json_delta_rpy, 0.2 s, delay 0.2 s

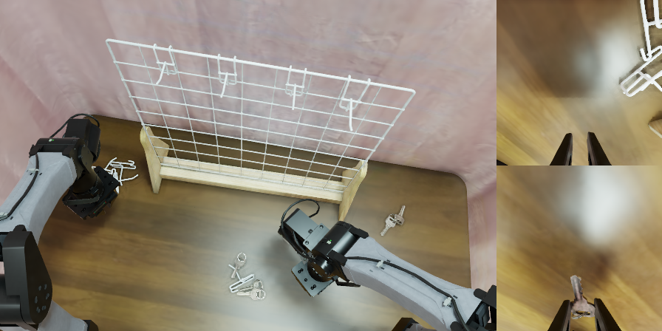R 149 -151 54, -2 -1 -100, 59 -81 0, 24. L 299 314 68, -6 0 -100, 78 -62 -5, 16. Camera 16 2 947, 40 -1 -92, -1 -100 1

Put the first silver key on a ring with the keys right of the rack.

{"right": {"position": {"x": 8.3, "y": -49.0, "z": -0.8}, "rotation": {"roll": 0.1, "pitch": 0.0, "yaw": -10.9}, "grip": 0.23}, "left": {"position": {"x": -26.3, "y": -32.1, "z": 1.0}, "rotation": {"roll": 0.0, "pitch": 0.0, "yaw": -12.4}, "grip": 0.24}}
